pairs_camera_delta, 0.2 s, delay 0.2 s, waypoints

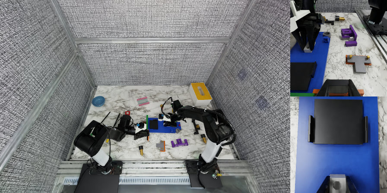R 156 216 941, -53 54 66, 2 -77 64, 22. L 16 257 842, 95 21 22, -2 77 -64, 25. Camera 897, -1 -64 -77

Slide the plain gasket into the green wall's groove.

R: position x=+1 y=+3 z=+2 rotation rx=+0.1 ry=+0.1 rz=-0.3 grip=-22 | L: position x=+0 y=-4 z=+5 rotation rx=-0.4 ry=+0.3 rz=-0.3 grip=-25
